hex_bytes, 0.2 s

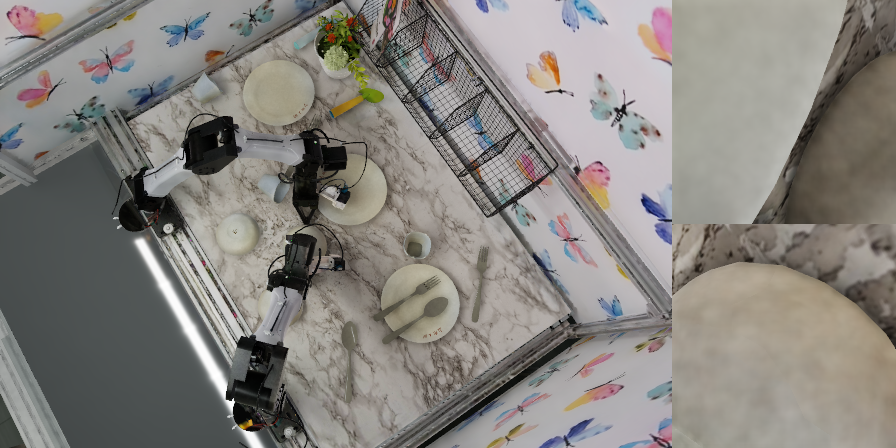R -94 1409 256, 0 87 49, -3 49 -87, 92. L -80 1430 357, -2 73 -68, -3 -68 -73, 0. Camera 1445, 0 97 23, 100 0 0

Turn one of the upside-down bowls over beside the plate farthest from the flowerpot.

8038048038008008000057FE8057FC800800800FFF
